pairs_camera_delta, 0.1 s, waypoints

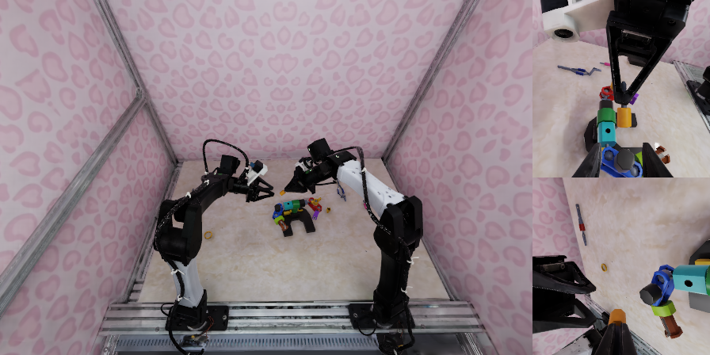R 83 42 842, -72 41 56, 69 56 47, 5. L 15 52 845, 96 18 21, 7 58 -81, 35. Camera 872, -1 -66 -75

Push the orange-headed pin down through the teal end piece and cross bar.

R: position x=+0 y=+1 z=+2 rotation rx=+0.2 ry=+0.8 rz=-0.3 grip=-5 | L: position x=+19 y=+2 z=+0 rotation rx=+0.7 ry=-0.1 rz=+0.6 grip=-1
